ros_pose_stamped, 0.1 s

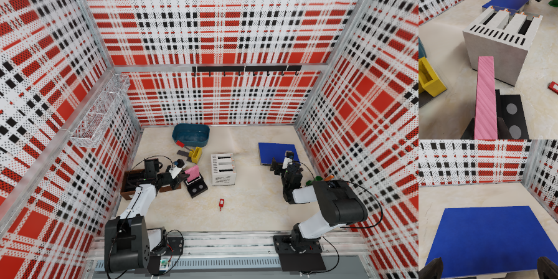R 382 -322 107, 96 -17 -24, -16 -99 6, 91. L 284 196 142, 48 -75 -46, -85 -52 -4, 15. Camera -138 87 896, 65 -1 -76, -1 -100 0
right_pose: {position: {x: 0.3824, y: -0.3216, z: 0.1073}, orientation: {x: 0.786, y: -0.044, z: 0.613, w: 0.073}}
right_gripper: {position: 0.0908}
left_pose: {position: {x: 0.2843, y: 0.1961, z: 0.1422}, orientation: {x: 0.739, y: -0.427, z: 0.462, w: 0.242}}
left_gripper: {position: 0.0152}

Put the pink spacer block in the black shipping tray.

right_pose: {position: {x: 0.3825, y: -0.3217, z: 0.1074}, orientation: {x: 0.785, y: -0.044, z: 0.613, w: 0.073}}
left_pose: {position: {x: 0.2808, y: 0.1980, z: 0.1493}, orientation: {x: 0.754, y: -0.417, z: 0.445, w: 0.244}}
left_gripper: {position: 0.0000}
